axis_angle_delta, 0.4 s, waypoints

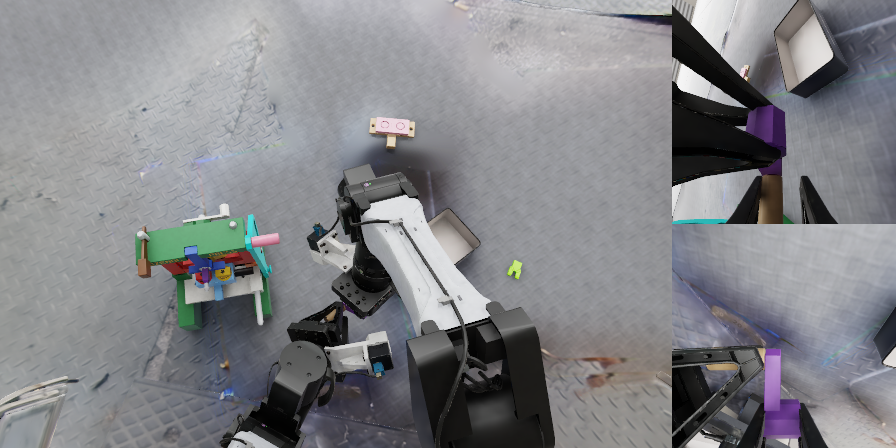R 283 -146 164, -29 15 -95, 45 -85 -27, 23. L 287 -105 137, 62 -59 -52, -67 -7 -74, 28. Camera 165 -64 875, 34 -10 -93, -29 -96 0

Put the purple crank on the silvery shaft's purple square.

right position: 0.0 0.1 0.1; rotation: 0.76 -0.48 -0.44 0.5; gripper: 0.0
left position: 0.9 -1.0 0.1; rotation: -0.99 0.08 0.14 1.5; gripper: 2.9
